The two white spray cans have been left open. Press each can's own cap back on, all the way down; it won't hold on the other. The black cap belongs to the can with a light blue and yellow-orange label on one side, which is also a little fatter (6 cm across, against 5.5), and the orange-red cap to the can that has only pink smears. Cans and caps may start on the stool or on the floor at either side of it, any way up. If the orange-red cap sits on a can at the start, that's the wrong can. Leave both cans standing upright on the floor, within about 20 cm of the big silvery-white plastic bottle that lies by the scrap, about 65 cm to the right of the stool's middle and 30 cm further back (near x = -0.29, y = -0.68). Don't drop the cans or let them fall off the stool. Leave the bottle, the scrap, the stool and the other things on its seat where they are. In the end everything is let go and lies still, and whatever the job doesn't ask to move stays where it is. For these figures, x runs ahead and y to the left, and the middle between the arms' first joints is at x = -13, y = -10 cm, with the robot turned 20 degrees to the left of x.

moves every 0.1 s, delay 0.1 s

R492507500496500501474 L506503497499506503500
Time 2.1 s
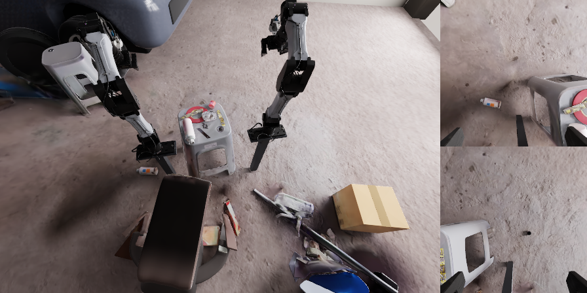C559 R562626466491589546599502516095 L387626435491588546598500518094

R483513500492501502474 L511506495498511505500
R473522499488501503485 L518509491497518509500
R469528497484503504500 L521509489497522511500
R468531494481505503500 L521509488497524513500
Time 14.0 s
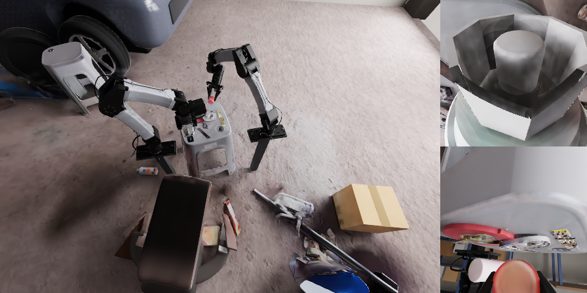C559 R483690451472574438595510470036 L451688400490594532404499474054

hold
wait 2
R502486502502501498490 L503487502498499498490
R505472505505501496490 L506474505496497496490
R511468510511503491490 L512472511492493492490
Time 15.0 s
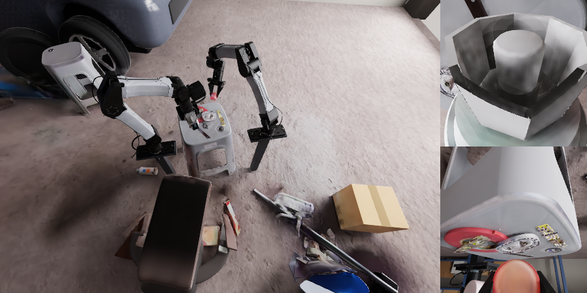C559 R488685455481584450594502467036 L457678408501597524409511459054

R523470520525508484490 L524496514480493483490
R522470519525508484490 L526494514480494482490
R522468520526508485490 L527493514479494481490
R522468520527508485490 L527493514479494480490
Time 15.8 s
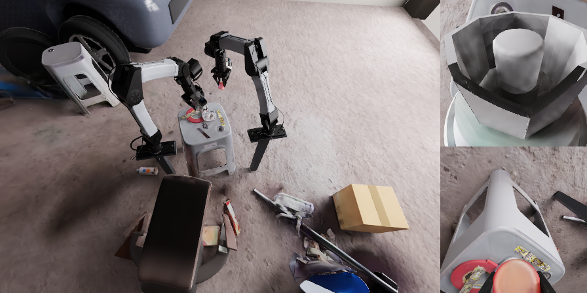C559 R501673465509599492587489451036 L469673425533594494428521434054

R525468523529509486490 L527489512478493477490
R525467523529509486490 L527490513477492477490
R526466522530509486490 L526491513477492476490
R526465523530509486490 L526494514476492476490
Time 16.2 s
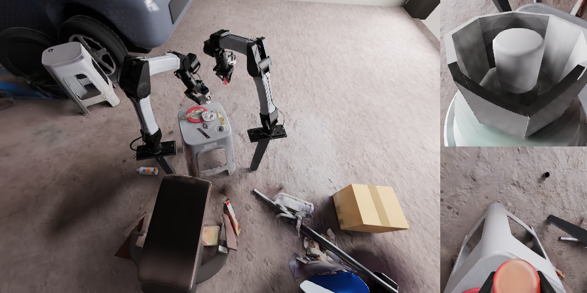C559 R508668470525596512581487443036 L474671433550585484439522424054

R526464522531509486490 L526495515476492475490
R525463523531508486490 L526496515475492475490
R526463522531508486490 L526495515476492474490
R524463521530507487490 L525493515476492473490
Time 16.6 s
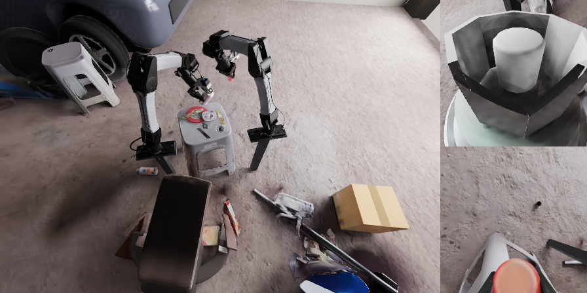C559 R515663475541586530575487435036 L479673440566571474450516415054

R523464519529507489490 L524492516476492473490
R519465517526505491490 L521492517476492473490
R516467515523504493490 L519492517476492472490
R510470511518502496490 L516499514478493475490
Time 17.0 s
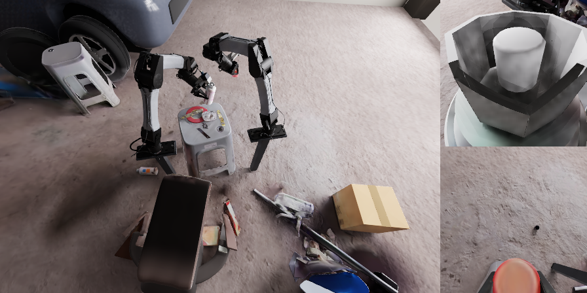C559 R520660478552575541570490429036 L482674446578555470459509409054

R506474507514501498490 L513505511480494477490
R503477505512501500490 L511509506485496482490
R502478503510500501490 L508510502489498485490
R502480503509500501490 L506508498492499488490
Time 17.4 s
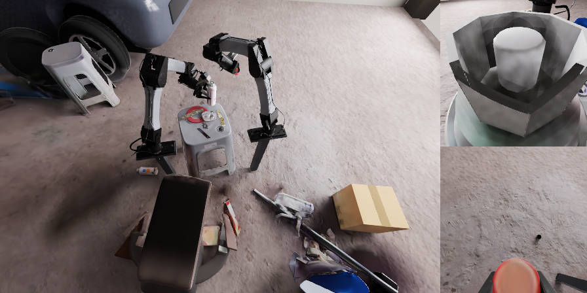C559 R522658480555570545568493427036 L485679451586540469465502406054

R502480502508500501490 L504508495492500489490
R502482502507500501490 L503510494492500491490
R501488502505500501490 L502510494492500492490
R500494501 L502510493492500492490
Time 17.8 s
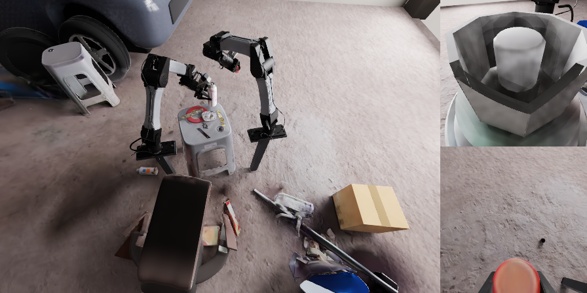C559 R522654480554568549568498427036 L486682451587538469465503406054

L501509492492500492490
L501509493492500494490
L500510493493500495490
L499510493494500497490
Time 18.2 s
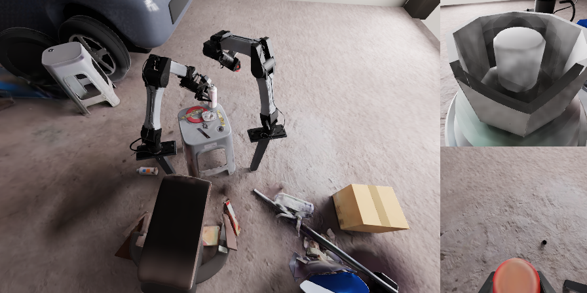C559 R523653481554567550568499427036 L486685451587538469465503406054

L499509493494500497490
L499508493494499497490
L499508493493499497490
L499508493493500497490
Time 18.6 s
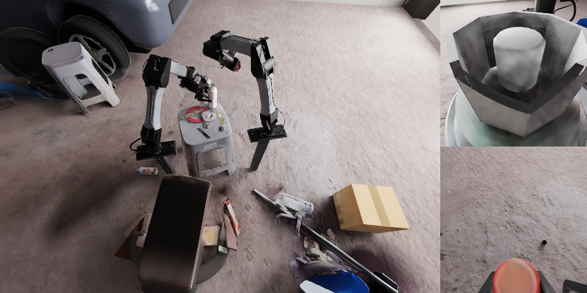C559 R523653481554567550568499427036 L486686451587538469465503406054

L499505494494500497490
L499505494494500497490
L499504494494500497490
L500501494495500497490
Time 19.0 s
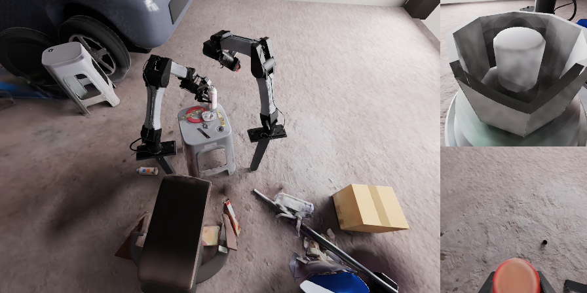C559 R522653481554567550568499427036 L485687451587538469466502406054

L500501494496500497490
L501500495497500498490
L501500497
hold
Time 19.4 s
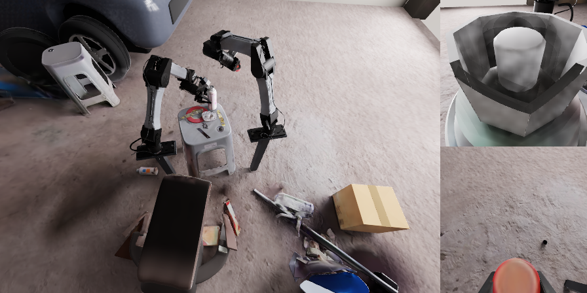C559 R522653481554567550568499427036 L485687450588535468466499406054

hold
hold
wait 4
L500500500500500500540
L500500500500500500540
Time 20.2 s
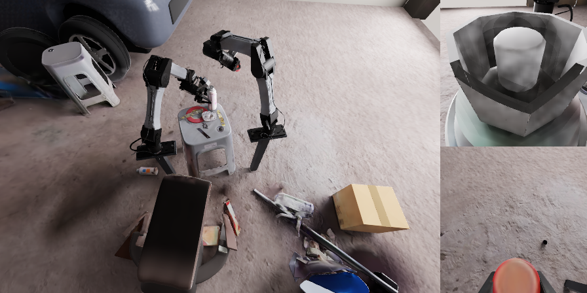C559 R522653481554567550568499427036 L485687450588534468466499406057

L500501500500500501534
L499503501
L499503501
L499503501
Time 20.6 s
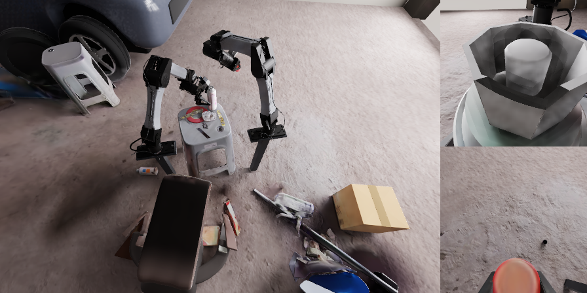C559 R522653481554568550568499427036 L485686450589533468466499406093

L499503501
L499503501
L499503501
L497500502
L495497502
L491493504
L488490506
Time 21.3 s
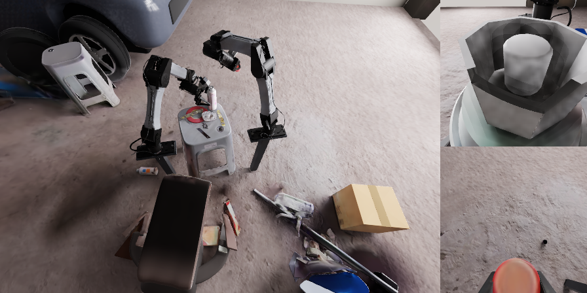C559 R522653481554568550568499427036 L485686449588534467466497406093

L483486508
L479485508
R492500493500496500490 L474484507
R484499486499493500490 L470483506499500500500
